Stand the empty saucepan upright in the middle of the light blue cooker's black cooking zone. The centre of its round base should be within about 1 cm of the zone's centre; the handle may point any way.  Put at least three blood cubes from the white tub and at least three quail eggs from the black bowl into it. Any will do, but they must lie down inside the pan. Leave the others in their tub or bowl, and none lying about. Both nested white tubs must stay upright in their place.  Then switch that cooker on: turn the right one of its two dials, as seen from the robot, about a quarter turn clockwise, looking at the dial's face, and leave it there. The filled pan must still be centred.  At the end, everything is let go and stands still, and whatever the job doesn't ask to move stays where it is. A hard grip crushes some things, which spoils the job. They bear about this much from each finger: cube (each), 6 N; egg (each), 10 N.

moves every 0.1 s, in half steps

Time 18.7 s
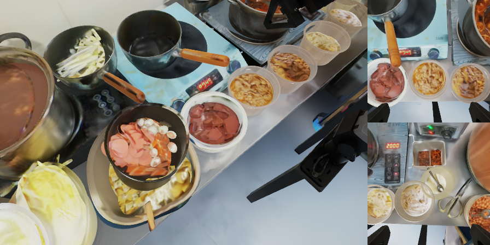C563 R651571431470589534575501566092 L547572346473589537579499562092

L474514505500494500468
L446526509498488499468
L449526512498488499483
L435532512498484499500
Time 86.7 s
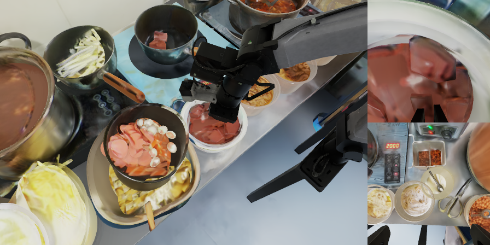C563 R651571431470589534575501566092 L522634322487599504528500596011

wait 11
L498498501500500500505
L498498501500500500505
hold
hold
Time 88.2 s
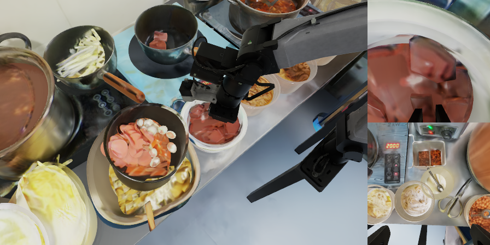C563 R651571431470589534575501566092 L522633322487599504528500596015

hold
hold
hold
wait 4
L500502500500500500495
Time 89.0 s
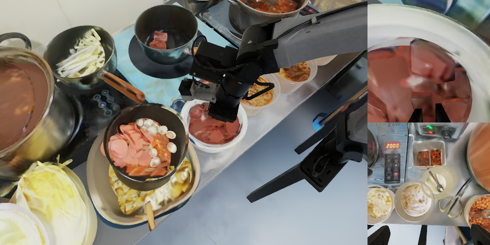C563 R651571431470589534575501566092 L521633322486599505528499596014

L502502499500500500495
hold
hold
hold
hold
hold
hold
hold
hold
L504502499
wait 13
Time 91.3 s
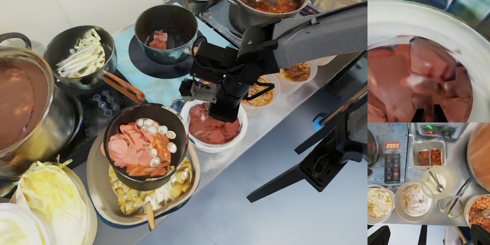C563 R651571431470589534575501566092 L521633322487599504528500596010

hold
L500478500
L500458500
L500428500
L500402500
L488384522502508506500
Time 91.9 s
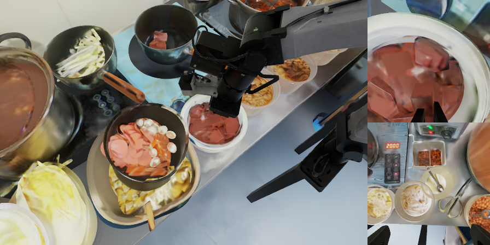C563 R651571431470589534575501566092 L521625322486599505528499596010

L481380541504514507500
L467390568505524509500
L462404586506530507500
L460424599505534505500
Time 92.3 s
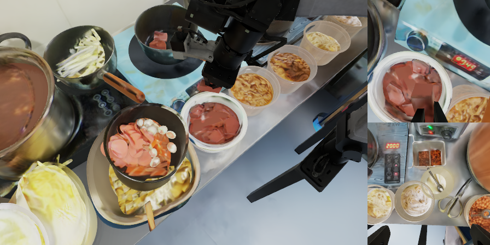C563 R651571431470589534575501566092 L513605331477597510537499593010

L458442601507534502500
L465458597504532501500
L469466594505530503500
L476476590505528503500
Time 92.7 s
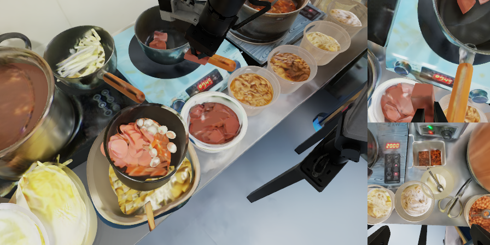C563 R651571431470589534575501566092 L506597345474595516550499587010

L478486591505528505500
L476490596508530506500
L474494599509530508500
L475500603509532508500
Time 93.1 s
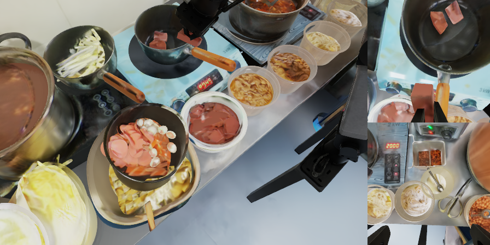C563 R651571431470589534575501566092 L502594357473593522561499579010

L476506607509532510500
L480508604509530510500
L482508582509524508500
L480506574509520510500
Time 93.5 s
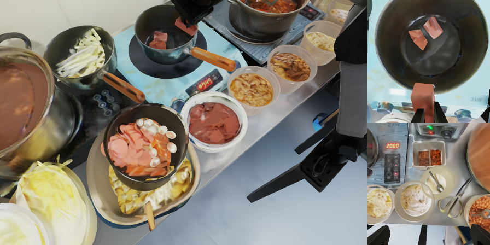C563 R651571431470589534575501566092 L500596368474593527570499571010

L476502569509518510500
L477502571510518512500
L479504571512518511500
L485506565509516508500
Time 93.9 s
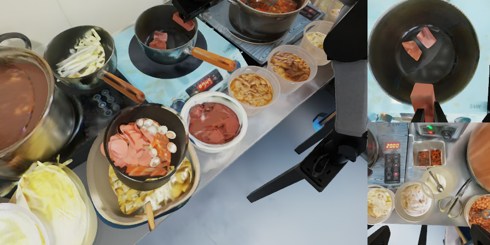C563 R651571431470589534575501566092 L499596373473592530574500567010

L482502559509514508500
L481502557509512508500
L488506551508512506500
L490508551508512506500
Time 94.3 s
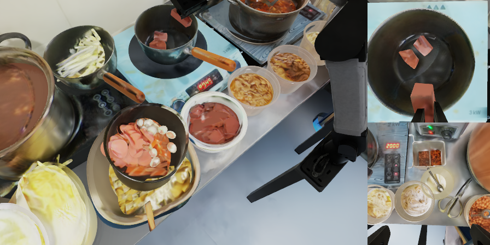C563 R651571431470589534575501566092 L498596376473591532576500565010

L490506551508512506500
L487504549509510508500
L488502545509508508500
L489502541508506506500
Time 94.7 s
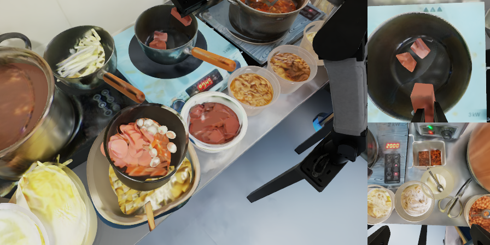C563 R651571431470589534575501566092 L498597378472590533577500564010

L488502537508506506500
L490502536507506504500
L490502536507506504500
L490502532505506505500
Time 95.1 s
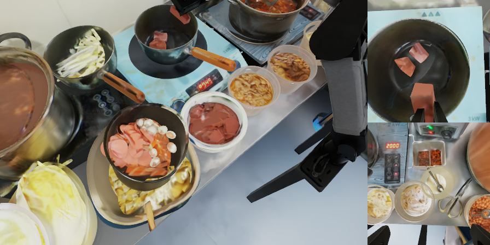C563 R651571431470589534575501566092 L497597381472590535578500562010

L493502521505504503500
L496498509
L497496503
L498496499
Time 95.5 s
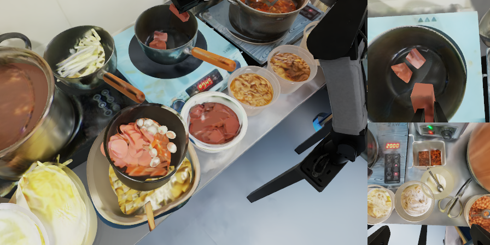C563 R651571431470589534575501566092 L496597383472589537579500561010

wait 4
L493522506
L485542515498500499500
L478570525
L477590529495500495500
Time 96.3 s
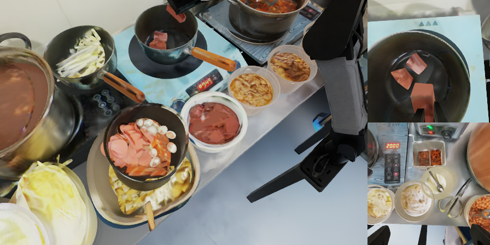C563 R651571431470589534575501566092 L494601385471588538579500561010

L481588528494500493500
L491564521495500495500
L493548519
L492534517
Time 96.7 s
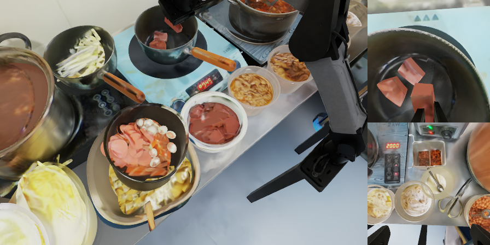C563 R651571431470589534575501566092 L492611388474590536580499560010

L490532515
L492538515
L495540510495496497500
L496538509495496497500
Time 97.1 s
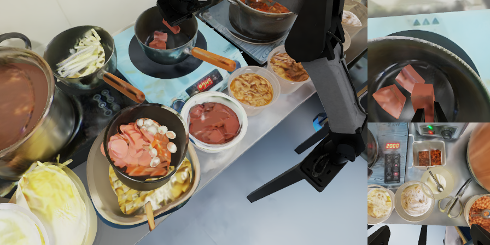C563 R651571431470589534575501566092 L490614390474589536580499560010

L496534509495496497500
L494524508
L492520509
L495514505
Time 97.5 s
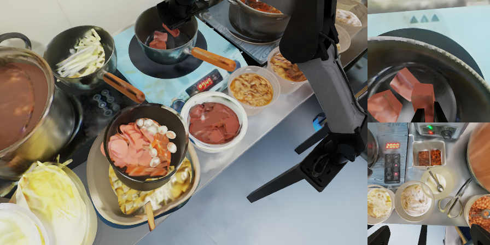C563 R651571431470589534575501566092 L490618391475590536580499560010

L497512505
L499510502
L499508502
L498508501
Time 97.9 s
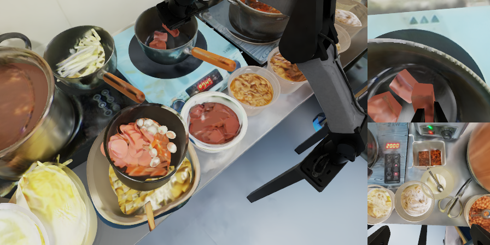C563 R651571431470589534575501566092 L489618392474590536580499559010

L498510501
L498510501
L500508500
hold
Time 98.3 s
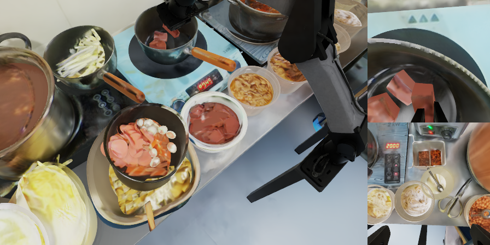C563 R651571431470589534575501566092 L490619392474590535580499560010

hold
hold
hold
hold
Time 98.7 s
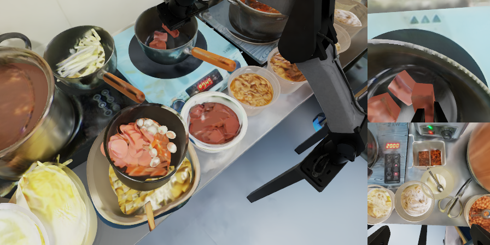C563 R651571431470589534575501566092 L489619392474590535579500561010

L501500498499500498511
L501502498499500498511
L502500499499500498506
hold
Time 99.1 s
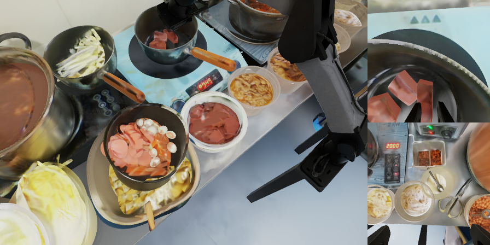C563 R651571431470589534575501566092 L489619392473590535579500561020

hold
hold
L512474484
L523448471500500500500
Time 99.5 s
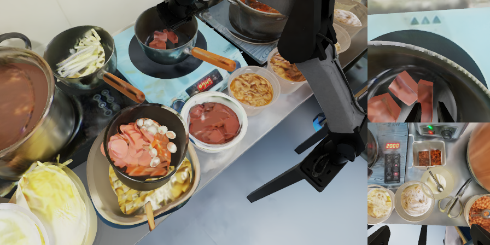C563 R651571431470589534575501566092 L489619392474590535579500561020

L533410449
L540370430504500505500
L534374444507502509500
L524388431508492506500
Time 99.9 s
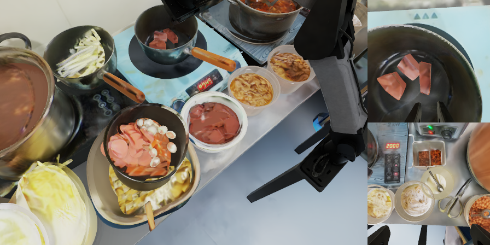C563 R651571431470589534575501566092 L494607387472589535578500562020

L516422418506486498500
L515454421502484491500
L510468412502476487500
L510470405506470486500
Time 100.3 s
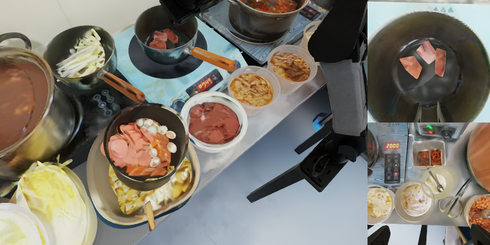C563 R651571431470589534575501566092 L493603376472590532572498569020

L515468415507472488500
L510464412509468489500
L508464412509468489500
L510472418509470489500
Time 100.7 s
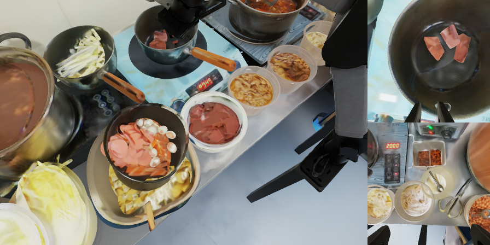C563 R651571431470589534575501566092 L492603364473592528559493580020

L508474412509468487500
L509478408508466485500
L512474418509470487500
L515476413509468487500
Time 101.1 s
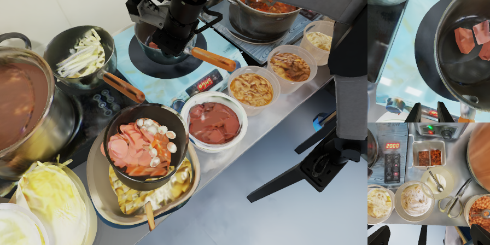C563 R651571431470589534575501566092 L489604351474593525544489589020

L516476412509466487500
L519474420509470487500
L518474416509468487500
L518476412508466485500
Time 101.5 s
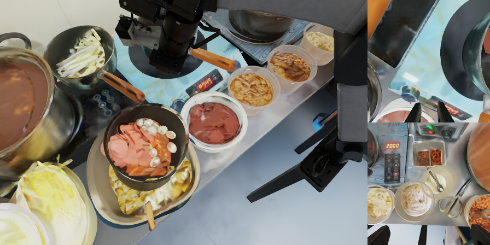C563 R651571431470589534575501566092 L487605338476595522527485595020

L519476422509470487500
L516476418509468487500
L514476417509466487500
L514476425507470488500
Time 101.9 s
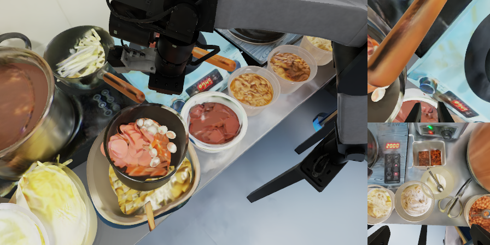C563 R651571431470589534575501566092 L487605325479596519509482598020

L511480422507468488500
L510490420508468483500
L511500428507470481500
L510512424508466477500
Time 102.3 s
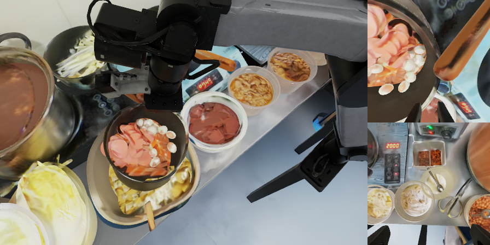C563 R651571431470589534575501566092 L485602312478596517492481598020

L513520430507464475500
L517516449509472479500
L519526472507482481500
L518532491506492484500
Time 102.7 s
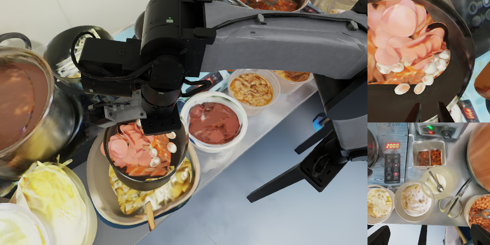C563 R651571431470589534575501566092 L484605305483597516478481596020

L515536500504496486500
L515542500504498484500
L515542500504498484500
L515538500504498486500
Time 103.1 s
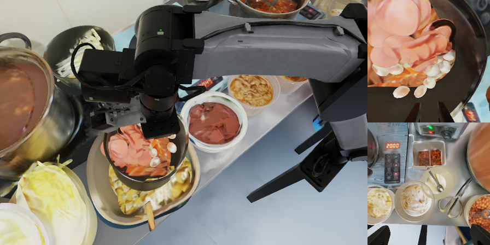C563 R651571431470589534575501566092 L484610305487598516476481595020

L515534500505498488500
L513530501504500491500
L509530502504500491500
L508530500504500491500
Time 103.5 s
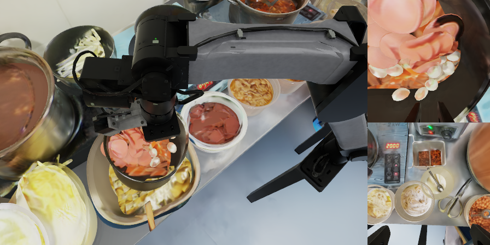C563 R651571431470589534575501566092 L484612304489598516475482595020

L508526500504500493500
L508518500505500495500
L509512502505500495500
L511510501505500495500
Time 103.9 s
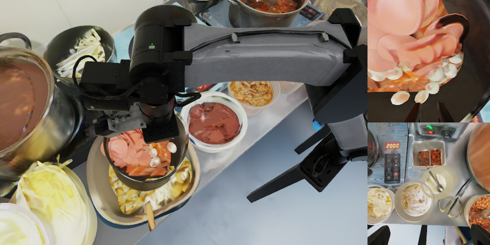C563 R651571431470589534575501566092 L484614305490598516475482595020

L511510501505500495500
L511510501505500495500
L510510499503500495500
L508506498
L503502497
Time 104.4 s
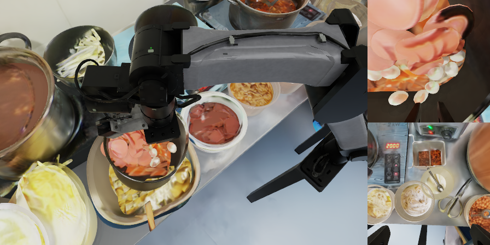C563 R651571431470589534575501566092 L485615305492598517475481595020

hold
L501500496
hold
hold
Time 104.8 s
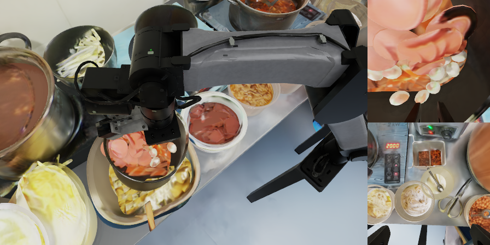C563 R651571431470589534575501566092 L485615305492598517474481595020

hold
hold
L502504501500498500518
L503510503499498498518
L502512506500496500509
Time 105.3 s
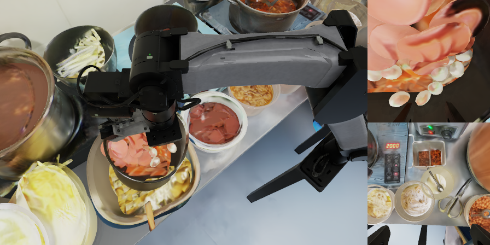C563 R651571431470589534575501566092 L486617305495598517474482595037

L498508507
L496508507499494502500
L494500508499494504500
L490496509498494507500
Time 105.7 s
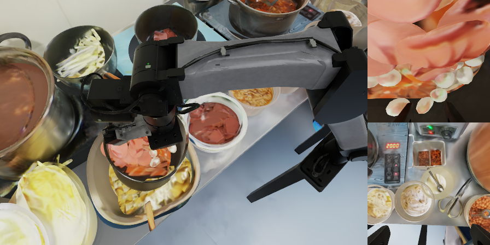C563 R651571431470589534575501566092 L487621305496598517471482594038

L494496508500494506500
L494496508498496507500
L491492507498498507500
L490492509498498509500
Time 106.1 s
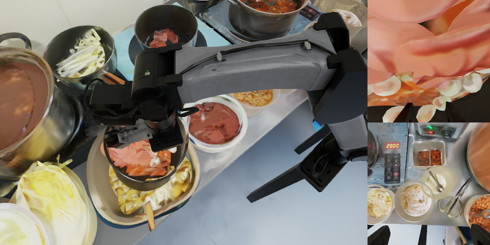C563 R651571431470589534575501566092 L487624305497598517469482594038

L490494509498498509500
L490498509498498507500
L500500500500500500500
hold
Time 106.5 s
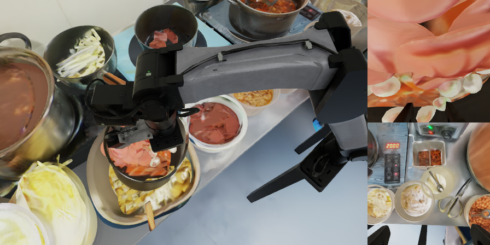C563 R651571431470589534575501566092 L487624305496598518469482593038

hold
L498500507
L491488513499502504500
L487478518498502509500
L485478515498500509500
L485480513498502509500
L487480512498502509500
L489480512498500509500
L488480510498500507500
L490480509498500507500
L490480507498500507500
L492484502497500505500
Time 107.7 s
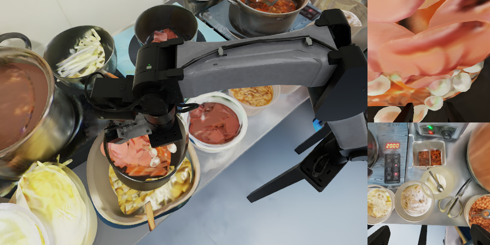C563 R651571431470589534575501566092 L486623307495598518470481594038

L495486497
L497490497
L501494496
L501496498
L501496498
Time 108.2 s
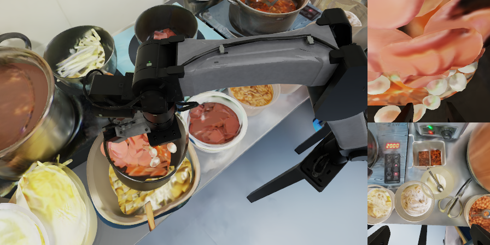C563 R651571431470589534575501566092 L485622307494598517470481594038

L501496498
L501496498
L502496499
L502496499
L502496499
L502496499
L502496499
hold
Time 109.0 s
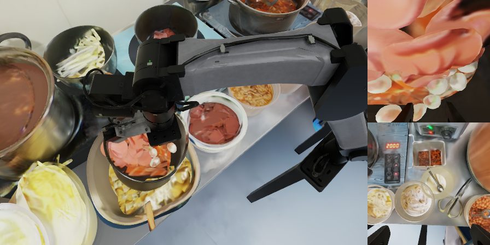C563 R651571431470589534575501566092 L485622307493598517470482594038

hold
hold
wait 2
L502508501
L502514501
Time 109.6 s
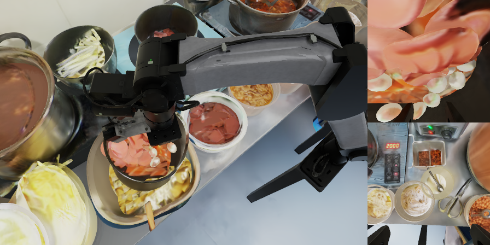C563 R651571431470589534575501566092 L486622307493598517470482594038

L505520503
L503518503
L499516504
L497514505
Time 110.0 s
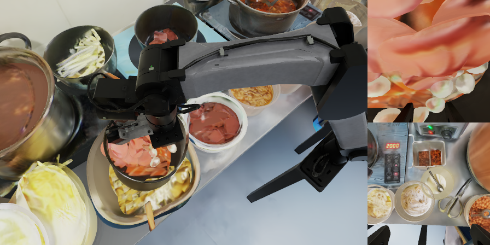C563 R651571431470589534575501566092 L487625307494598517470482594038

L498516507
L500514506
L498510507
L497506505
